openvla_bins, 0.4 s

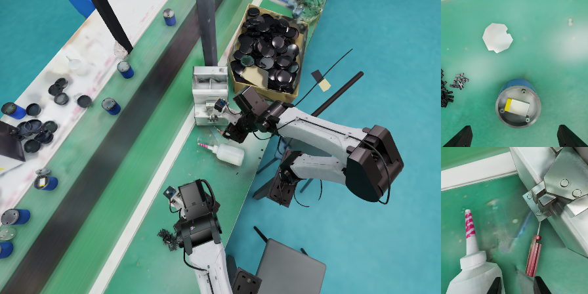R 26 -54 758, -54 18 82, 50 -72 48, 31. L -77 204 656, -20 16 97, 63 -74 25, 80. Camera 778, -2 -32 -95

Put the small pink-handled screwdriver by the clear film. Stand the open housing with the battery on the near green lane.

127 128 152 128 128 128 83 127 131 146 128 128 128 215
